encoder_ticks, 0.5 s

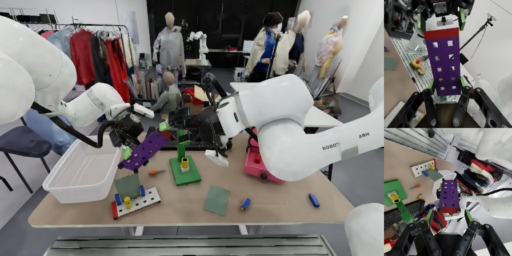R joints 100 -39 -49 -152 -31 182 -126, 300 59 323, 21 85 -48, -44 52 73, 84. L joints -51 12 44 -117 -50 54 101, 284 157 245, -86 -49 -16, -43 53 73, 70. Camera -118 11 589, 86 -3 -50, -2 -100 2
3180,1605,1489,317,1696,4115,617,84,1466,2185,2545,711,1484,2665,3198,70

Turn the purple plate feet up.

3214,1653,1461,335,1706,4156,621,83,1466,2185,2545,711,1484,2665,3198,31
